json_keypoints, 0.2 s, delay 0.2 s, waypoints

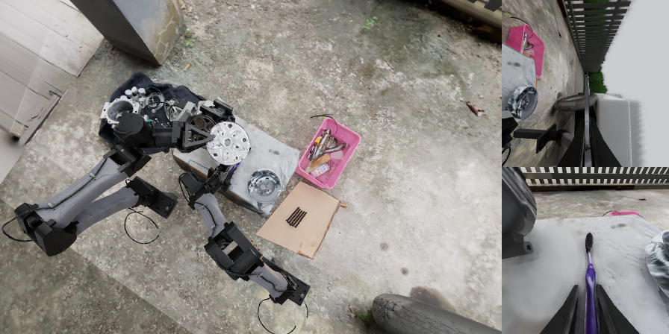R 274 89 261, 87 -15 -47, -15 -99 3, 26. L 285 142 547, 53 -85 -5, 3 -4 100, 7. Camera 188 -55 1119, 15 9 -98, 52 -86 0
{"right": {"points": [169.4, 106.2, 317.6, 277.1, 111.6, 260.2, 270.2, 65.9, 261.7]}, "left": {"points": [221.7, 243.7, 553.2, 285.4, 141.4, 559.9, 284.5, 142.6, 533.4]}}

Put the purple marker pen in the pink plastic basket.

{"right": {"points": [170.3, 102.5, 313.4, 275.9, 95.5, 255.9, 272.9, 75.8, 256.3]}, "left": {"points": [220.7, 242.9, 554.3, 284.8, 141.0, 557.1, 284.1, 142.0, 537.1]}}
